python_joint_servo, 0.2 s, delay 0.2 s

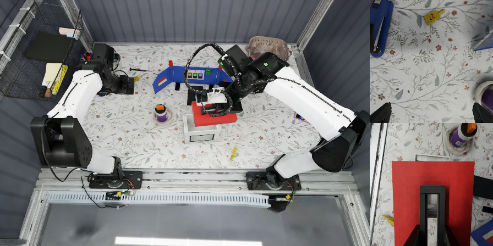R joints 42 81 83 -73 -14 -56, 197 -73 217, 7 41 -91, 98 14 14, 23. L joints -1 80 67 -52 1 0, 330 297 153, 42 -1 -91, -3 -100 0, 90. Camera -196 23 840, 47 2 -88, 1 -100 -1
right.servo_j([0.735, 1.421, 1.454, -1.274, -0.251, -0.972])
right.gripper.move(0.023)
left.servo_j([-0.024, 1.396, 1.164, -0.900, 0.010, 0.004])
left.gripper.move(0.090)

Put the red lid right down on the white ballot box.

right.servo_j([0.860, 1.368, 1.351, -1.095, -0.180, -0.804])
right.gripper.move(0.000)
left.gripper.move(0.091)
